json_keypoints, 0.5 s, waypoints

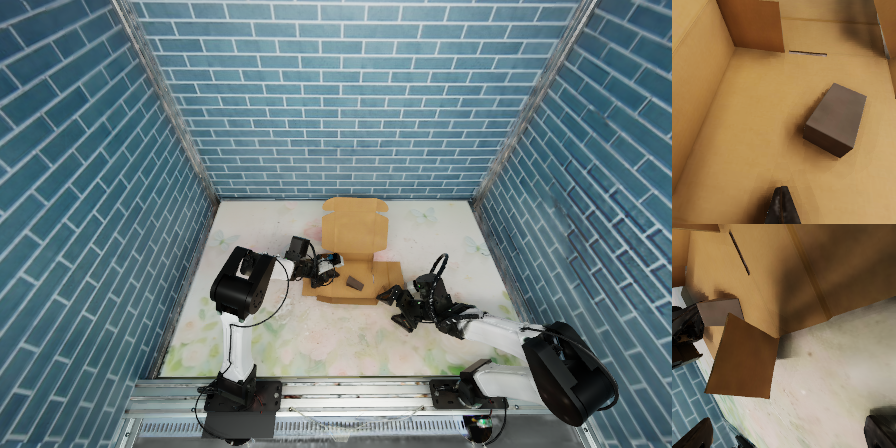R 233 -110 47, 34 65 -68, -42 -54 -73, 91. L 368 53 15, 15 -81 -57, -99 -16 -4, 0. Camera -121 66 888, 64 -1 -77, -1 -100 1
{"right": {"points": [191.3, -187.7, 128.3, 255.6, -79.8, 87.1, 209.4, -140.2, 6.2]}, "left": {"points": [350.0, 149.6, 83.8, 358.0, 51.2, 15.0, 377.7, 54.3, 15.7]}}

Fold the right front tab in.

{"right": {"points": [193.2, -185.4, 139.8, 269.8, -79.3, 119.3, 231.5, -129.0, 26.3]}, "left": {"points": [342.8, 152.5, 64.9, 349.3, 59.8, -11.7, 369.0, 63.4, -11.8]}}
